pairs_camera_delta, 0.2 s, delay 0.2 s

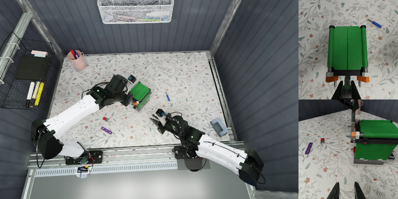R 22 101 887, -77 -32 56, 58 -72 38, 23. L -106 -23 881, 37 -5 93, 78 55 -28, 12. Camera 965, 0 -46 -89

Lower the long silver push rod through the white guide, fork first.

R: position x=+0 y=+0 z=+0 grip=+1 | L: position x=+0 y=+2 z=+4 rotation rx=+0.5 ry=+0.0 rz=+0.0 grip=-12
